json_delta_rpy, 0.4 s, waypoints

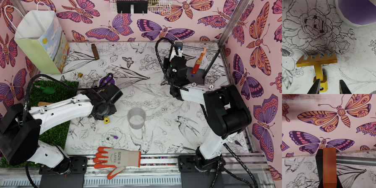R 490 -203 202, 99 -11 -12, -11 -99 0, 10. L 236 132 63, 29 6 -96, 41 -91 7, 28. Camera -93 -21 849, 47 -2 -88, -2 -100 2

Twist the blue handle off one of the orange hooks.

{"right": {"position": {"x": -31.0, "y": 22.6, "z": -0.2}, "rotation": {"roll": -0.5, "pitch": 1.8, "yaw": 3.2}, "grip": 0.00}, "left": {"position": {"x": 33.7, "y": -32.5, "z": 41.0}, "rotation": {"roll": -4.2, "pitch": -17.9, "yaw": -12.3}, "grip": 0.38}}
